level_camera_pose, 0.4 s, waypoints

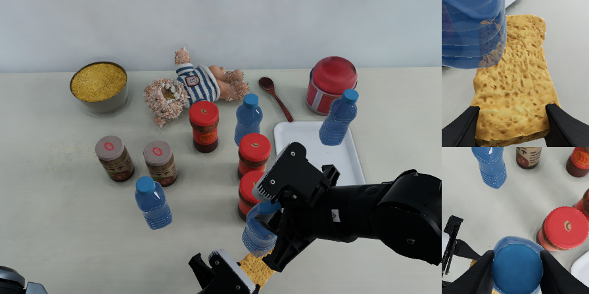R 74 457 184, -49 79 37, 59 0 80, 33. L 50 626 125, 61 58 54, 66 0 -75, 44. Camera 702, 0 84 55, 100 0 0
R518614296451579537559500580033 L512657281561558554566500425044

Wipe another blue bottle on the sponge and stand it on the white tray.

R519616296452580536560499580000 L512657281561558554566500425000
